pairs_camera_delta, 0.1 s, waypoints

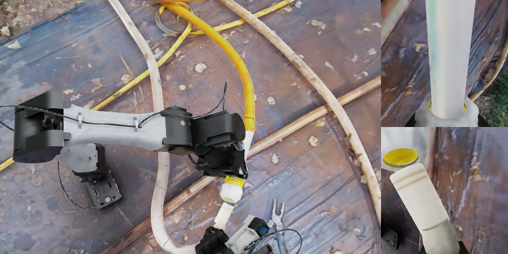R 52 243 834, -13 -27 95, 58 76 29, 25. L 108 112 877, 56 53 64, 77 -5 -63, 46. Camera 1003, 0 -29 -96

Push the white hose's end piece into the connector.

R: position x=+2 y=-12 z=+2 rotation rx=+0.8 ry=-0.8 rz=+1.4 grip=-25 | L: position x=+0 y=+0 z=+0 rotation rx=-0.1 ry=-0.2 rz=+0.0 grip=-46
